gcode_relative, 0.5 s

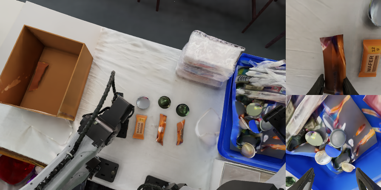R 331 -389 147, 16 -12 -98, -58 -81 1, 71. L 170 112 58, 15 1 -99, 16 -99 1, 31. Camera 150 3 775, 21 7 -97, 33 -95 0

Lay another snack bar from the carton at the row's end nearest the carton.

T1 G91 G1 X-0.1 Y-0.4 Z0.5 A-0.2 B0.1 C0.2 S71.0
T2 G91 G1 X-0.7 Y0.5 Z-0.6 A-0.1 B-0.2 C0.0 S26.1
